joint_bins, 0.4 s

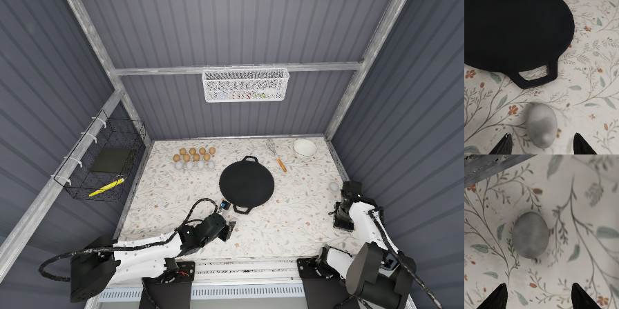R joints -23 63 36 -52 13 87, 163 -414 73, 9 -27 -96, -92 33 -19, 56. L joints -63 61 20 0 -15 -24, 173 65 88, 57 -52 -64, -57 -81 15, 54. Camera -132 45 890, 64 0 -77, -2 -100 -2

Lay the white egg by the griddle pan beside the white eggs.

113 134 130 134 125 120 155 116 126 127 125 120 122 148
